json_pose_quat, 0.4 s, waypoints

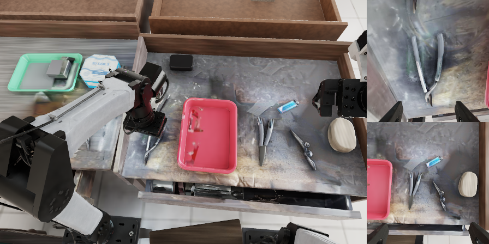R 280 -291 294, 46 1 -89, 3 -100 0, 95. L 284 145 67, 0 0 -100, -22 -98 0, 61. Camera 10 0 704, 44 6 -90, 8 -100 -3
{"right": {"position": [0.280, -0.291, 0.294], "rotation": [0.001, -0.971, -0.015, -0.238], "gripper": 0.095}, "left": {"position": [0.284, 0.145, 0.067], "rotation": [0.000, 0.994, -0.110, 0.002], "gripper": 0.061}}

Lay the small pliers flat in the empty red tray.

{"left": {"position": [0.280, 0.144, 0.001], "rotation": [-0.002, 0.995, -0.098, 0.001]}}
